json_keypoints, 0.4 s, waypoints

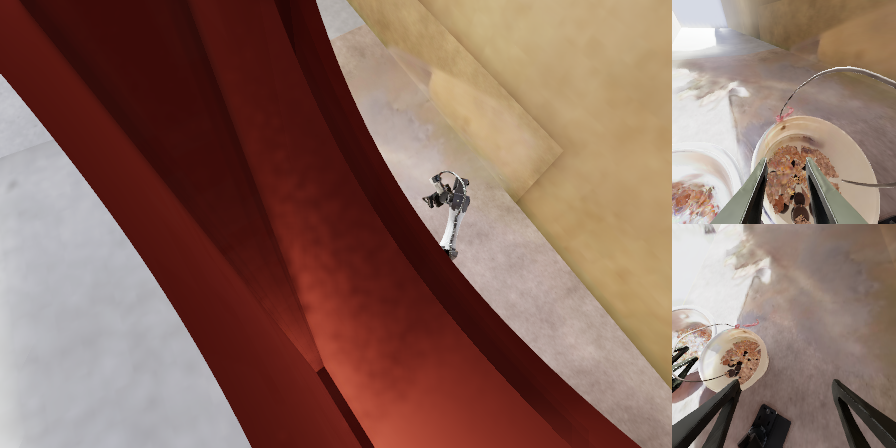R -7 -420 382, 32 -65 -69, -90 -43 -1, 93. L 238 -365 248, -21 -93 -29, -98 21 4, 41. Camera 608 384 1904, -7 -43 -90, -99 17 0
{"right": {"points": [-45.4, -342.6, 465.1, 44.1, -395.7, 382.7, -58.0, -444.7, 381.2]}, "left": {"points": [263.0, -252.7, 283.4, 208.0, -358.3, 249.5, 267.5, -370.9, 246.8]}}

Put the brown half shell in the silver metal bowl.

{"right": {"points": [-45.2, -342.5, 465.2, 44.1, -395.6, 382.8, -57.9, -444.5, 381.4]}, "left": {"points": [279.7, -101.9, 300.1, 236.0, -212.4, 265.3, 297.1, -218.3, 261.7]}}
